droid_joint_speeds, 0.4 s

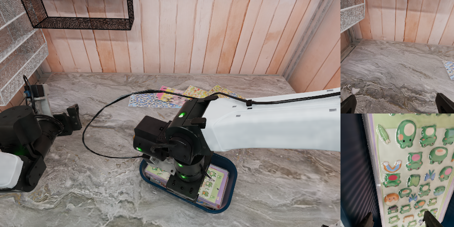R joints 62 102 73 -63 13 0, 181 -49 72, 18 -15 -97, 87 -45 23, 57. L joints 0 88 17 61 -4 -4, 384 320 126, 98 8 -19, 9 -99 6, 91. Camera -48 25 534, 71 -5 -70, -3 -100 4

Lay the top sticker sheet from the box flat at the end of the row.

[0.00, 0.00, -0.01, 0.01, 0.00, 0.00, 0.36, 0.00, 0.00, 0.00, 0.00, 0.00, 0.00, 0.00]
